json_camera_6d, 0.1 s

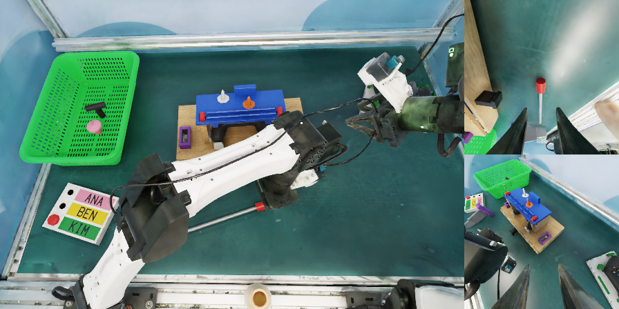R 244 -78 555, -56 -11 82, 64 -69 34, 40. L 79 97 658, -12 49 86, 32 84 -44, 41. Camera 708, -5 -47 -88
{"right": {"position": [0.244, -0.078, 0.555], "rotation": [-0.528, -0.713, -0.462, 0.637, -0.692, 0.340], "gripper": 0.040}, "left": {"position": [0.079, 0.097, 0.658], "rotation": [0.940, -0.223, 0.258, 0.320, 0.840, -0.439], "gripper": 0.041}}

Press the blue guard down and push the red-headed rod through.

{"right": {"position": [0.244, -0.078, 0.555], "rotation": [-0.529, -0.712, -0.462, 0.637, -0.692, 0.338], "gripper": 0.040}, "left": {"position": [0.083, 0.097, 0.670], "rotation": [0.944, -0.213, 0.250, 0.308, 0.841, -0.445], "gripper": 0.040}}
